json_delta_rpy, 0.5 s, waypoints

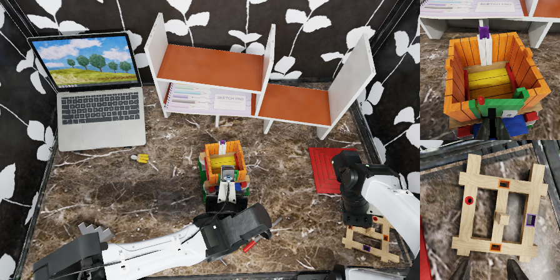R 173 -396 72, -18 -47 -87, -96 28 4, 39. L 260 -15 142, 87 -7 -49, -7 -100 0, 8. Camera 22 40 818, 49 -2 -87, -3 -100 1

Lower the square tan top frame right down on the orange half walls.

{"right": {"position": {"x": -24.3, "y": -20.0, "z": -1.6}, "rotation": {"roll": -7.4, "pitch": -0.2, "yaw": -6.5}}, "left": {"position": {"x": -0.1, "y": 0.1, "z": 0.1}, "grip": 0.00}}
